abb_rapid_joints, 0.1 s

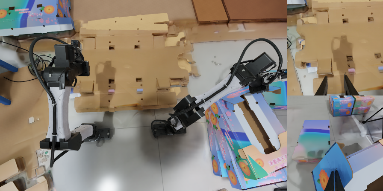R joints -63 85 94 -47 33 21, 102 -631 356, -18 -84 -51, -98 20 3, 0. L joints -6 70 94 -76 0 0, 279 201 344, 63 -7 -78, -10 -99 0, 25. Camera -151 -29 1017, 36 -6 -93, -8 -100 3
T_ROB_R: MoveAbsJ [-63.0,85.3,94.0,-46.6,33.3,20.9], vmax, fine, tool0;
T_ROB_R: g_MoveTo 0.0;
T_ROB_L: MoveAbsJ [-5.9,69.9,94.3,-75.6,0.5,-0.1], vmax, fine, tool0;
T_ROB_L: g_MoveTo 24.9;

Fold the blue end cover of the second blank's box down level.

T_ROB_R: MoveAbsJ [-65.6,84.5,92.5,-46.0,27.7,18.5], vmax, fine, tool0;
T_ROB_L: g_MoveTo 25.6;
